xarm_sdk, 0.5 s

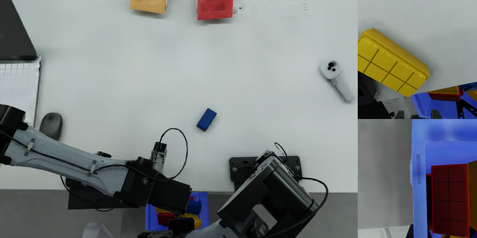R -162 20 256, 16 11 -98, 99 0 16, 7. L -49 88 349, 0 -2 -100, -27 -96 2, 28. Camera -82 17 1105, 29 -1 -96, -3 -100 0
right.set_servo_cartesian([-161.6, 20.1, 255.5, 170.7, -6.3, 91.2])
right.set_gripper_position(64)
left.set_servo_cartesian([-49.3, 87.7, 348.6, 179.1, -0.1, -15.8])
left.set_gripper_position(260)

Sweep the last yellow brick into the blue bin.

right.set_servo_cartesian([-163.4, 16.4, 250.4, 171.5, -5.2, 90.9])
right.set_gripper_position(0)
left.set_servo_cartesian([-30.9, 88.9, 330.1, 179.9, -0.2, -24.3])
left.set_gripper_position(264)
